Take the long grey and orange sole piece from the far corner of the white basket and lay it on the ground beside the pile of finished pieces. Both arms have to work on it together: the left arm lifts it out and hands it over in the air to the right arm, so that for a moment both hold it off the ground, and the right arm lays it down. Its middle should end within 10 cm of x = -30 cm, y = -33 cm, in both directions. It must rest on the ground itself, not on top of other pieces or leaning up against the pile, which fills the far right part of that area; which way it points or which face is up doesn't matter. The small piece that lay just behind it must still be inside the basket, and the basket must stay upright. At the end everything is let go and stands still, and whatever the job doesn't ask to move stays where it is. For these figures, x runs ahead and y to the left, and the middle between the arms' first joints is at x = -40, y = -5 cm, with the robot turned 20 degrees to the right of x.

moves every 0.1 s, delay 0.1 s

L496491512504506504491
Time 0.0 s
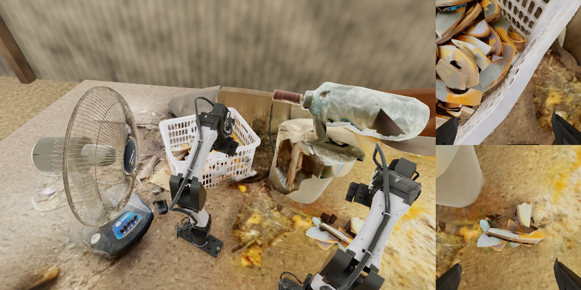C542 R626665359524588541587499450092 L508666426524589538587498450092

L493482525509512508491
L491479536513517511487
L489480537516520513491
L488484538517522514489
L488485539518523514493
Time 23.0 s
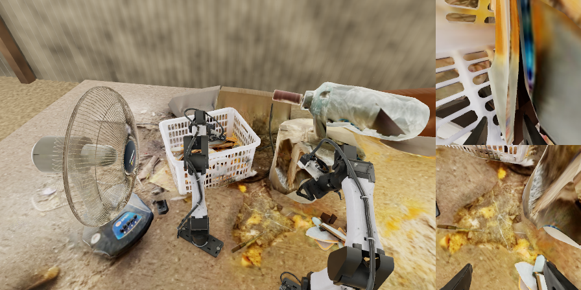C542 R581670378466584543582504558070 L493703501532567567469575441033

L503501499
L503501499
L503501499
L502501499
hold
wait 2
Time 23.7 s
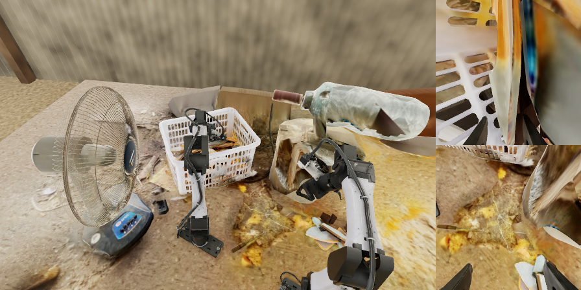C542 R581670378466584543582504558070 L494703501533567567469575441033

hold
L500501500500500500468
L500501500500500500468
L500498501501501500486
L500499501501501500486
L500498501501501500486
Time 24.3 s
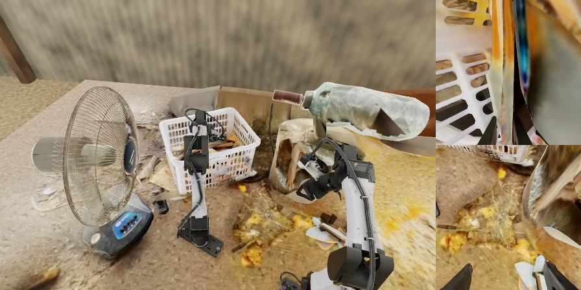C542 R581670378466584543582504558070 L494704500532567566469574440015

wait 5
L499496500
L499493499
L497488498
L496483497
L495476495
L494471494
L493464493504501501490
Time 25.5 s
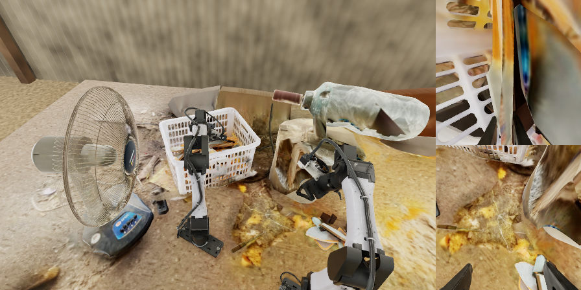C542 R581670378466584543582504558070 L494703500533569564469573439015

L492458492505500501490
L492461493505500501490
L493465496506500500490
L494472497505500500490
L494478496504500500490
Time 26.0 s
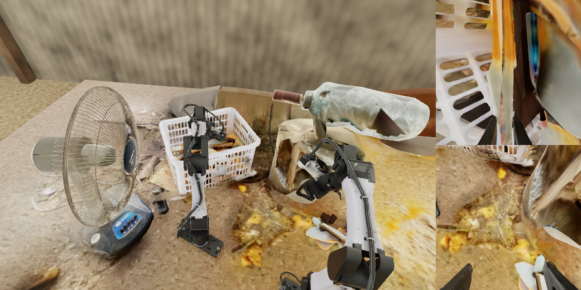C542 R581670378466584543582504558070 L494698498534569564468573439015

L494478496504500501490
L494479497504499501490
L494479497504499501490
L494479497504499501490
L494479496504499501490
L494479497504499501490
L494479497504499501490
L494479496504499501490
L494479496504499501490
L500500500500500500490
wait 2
L497499500
L493485495
L491472489
L492466488502499500490
L490454485506499499490
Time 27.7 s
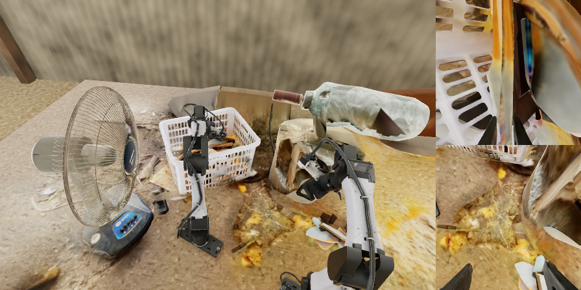C542 R581670378466584543582504558070 L493697496534571562468570436015

L489444480507499499490
L490441478507499499490
L492441475509499499490
L495444472509500498490
L496450470507500498490
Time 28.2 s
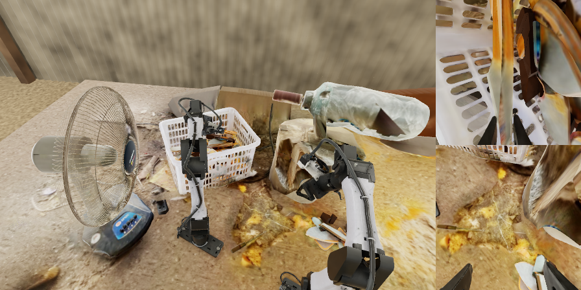C542 R581670378466584543582504558070 L491680490534566567471575441015

L499458465505501497490
L502464463505501497490
L504469462505502497490
L507472459505503497490
L510475458504503496490
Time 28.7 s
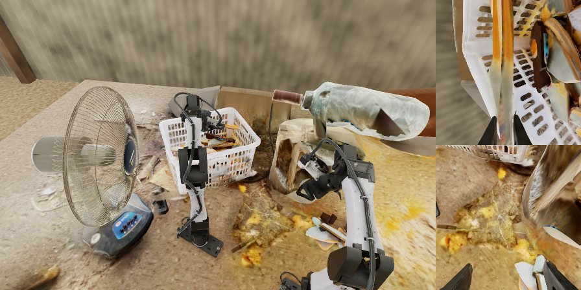C542 R581670378466584543582504558070 L492666480538559571471581448015

L511477458504504496490
L514478457504504496490
L516480456504505496490
L517482456504505496490
L520485455504506495490
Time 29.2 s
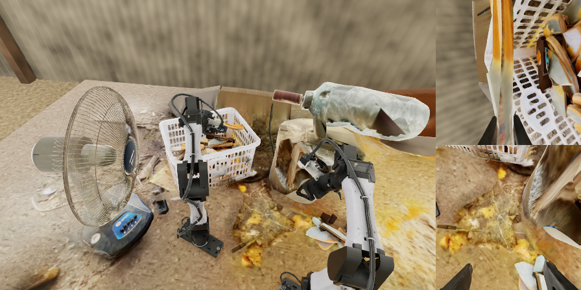C542 R581670378466584543582504558070 L496655464543550575472586458015

L524488455504507496490
L523490458504507496490
L525493459504507497490
L526497459504507497490
L525499461504507497490
